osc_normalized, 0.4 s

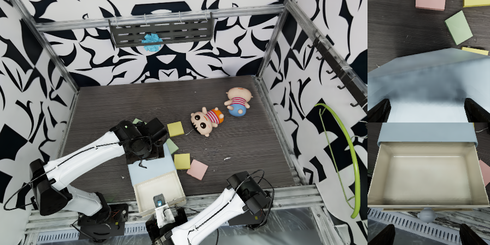R -47 32 166, 67 19 -72, 27 -96 0, 76. L 171 94 176, 21 -1 -98, 10 -100 3, 88. Camera -170 -38 909, 55 -3 -83, -8 -100 -2

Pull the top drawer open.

[-0.013, -0.003, -0.001, 0.000, 0.000, 0.000, -0.73, 0.000, 0.000, 0.000, 0.000, 0.000, 0.000, -1.00]
